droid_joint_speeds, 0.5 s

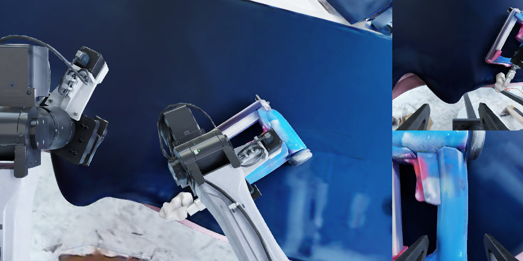R joints 54 129 124 -82 27 84, 322 85 128, 37 -24 -90, -52 -86 1, 70. L joints 27 74 98 -89 13 25, 238 313 302, 46 0 -89, -1 -100 0, 60. Camera 39 19 1054, 33 17 -93, 46 -89 0

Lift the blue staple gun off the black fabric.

[-0.04, -0.01, -0.26, 0.27, 0.00, -0.03, 0.24, 0.00, 0.00, 0.00, 0.00, 0.00, 0.00, 0.35]
